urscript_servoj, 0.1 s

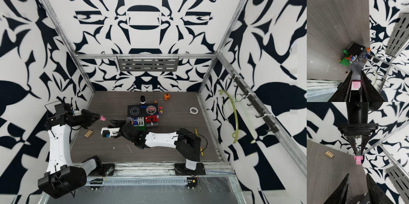R joints 71 102 67 30 13 -47, 212 207 268, 52 85 -10, 61 -29 74, 37. L joints 25 63 68 -66 41 -46, 258 301 269, 61 -45 -66, 60 -29 75, 21. Camera -129 -46 891, 63 -2 -77, -1 -100 1
servoj([1.2470, 1.7860, 1.1700, 0.5293, 0.2287, -0.8149]) # right
rq_move(151) # right
servoj([0.4376, 1.0963, 1.1842, -1.1597, 0.7205, -0.8116]) # left
rq_move(196) # left

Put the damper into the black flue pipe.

servoj([1.2318, 1.8304, 1.2278, 0.5122, 0.2135, -0.8177]) # right
rq_move(154) # right
rq_move(255) # left
